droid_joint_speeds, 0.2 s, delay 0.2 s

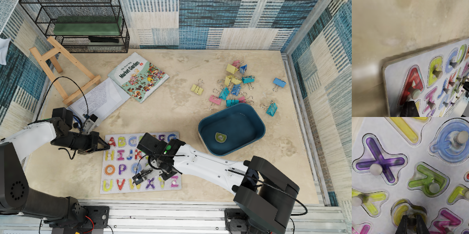R joints 59 106 68 -40 -5 -64, 174 24 26, 1 22 -97, 83 55 14, 9. L joints 11 97 46 -45 39 9, 248 243 18, 3 -65 -76, 6 -76 65, 0. Camera 47 -41 791, 40 2 -92, 2 -100 -1

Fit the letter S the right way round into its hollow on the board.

[0.02, 0.02, 0.02, 0.00, 0.00, 0.02, 0.98, 0.00, 0.00, 0.00, 0.00, 0.00, 0.00, 1.00]
